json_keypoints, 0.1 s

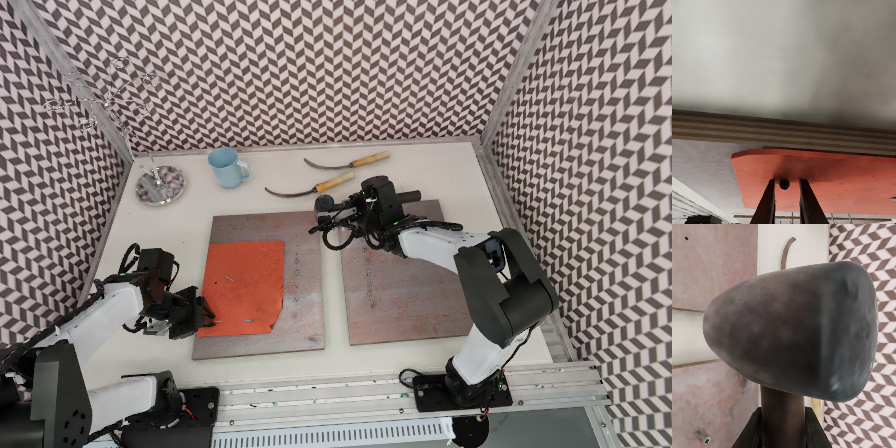R 421 -91 122, 70 43 -58, 61 7 79, 24. L 179 245 34, 6 -38 -92, 99 16 -1, 16. Camera -97 -43 847, 54 -2 -84, -5 -100 -1
{"right": {"points": [337.3, -142.7, 190.9, 407.5, -93.0, 104.3, 434.5, -90.0, 139.3]}, "left": {"points": [171.7, 290.9, 144.6, 196.2, 247.7, 33.9, 160.9, 242.1, 34.0]}}

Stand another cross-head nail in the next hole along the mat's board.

{"right": {"points": [337.1, -142.7, 190.7, 414.8, -92.2, 113.8, 427.0, -90.8, 129.6]}, "left": {"points": [170.6, 290.0, 144.1, 186.5, 246.6, 32.9, 166.8, 243.5, 33.1]}}
